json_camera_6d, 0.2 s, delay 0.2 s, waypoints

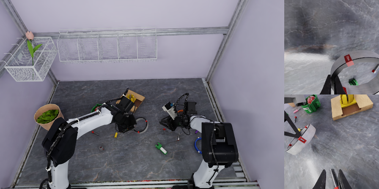R 116 158 933, -78 12 62, 54 -38 75, 22. L -50 192 916, 38 48 79, 87 -48 -13, 7. Camera 888, -1 -63 -78
{"right": {"position": [0.116, 0.158, 0.933], "rotation": [-0.325, -0.916, -0.236, 0.536, -0.385, 0.751], "gripper": 0.022}, "left": {"position": [-0.050, 0.192, 0.916], "rotation": [-0.317, -0.730, 0.606, 0.867, -0.482, -0.127], "gripper": 0.007}}

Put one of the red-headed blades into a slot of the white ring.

{"right": {"position": [0.173, 0.193, 0.926], "rotation": [-0.695, -0.568, -0.440, 0.229, -0.755, 0.614], "gripper": 0.022}, "left": {"position": [-0.071, 0.235, 0.893], "rotation": [-0.459, -0.692, 0.557, 0.888, -0.356, 0.289], "gripper": 0.000}}
